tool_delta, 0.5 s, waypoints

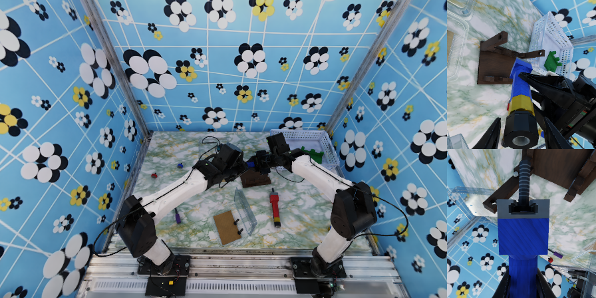R 113 717 496, -66 69 29, 20 54 -82, 26. L 76 671 450, 52 68 53, 70 -69 19, 42. Camera 896, 0 77 64, 100 0 0

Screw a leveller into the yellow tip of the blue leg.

R500500501500500500474 L505502495500502500458
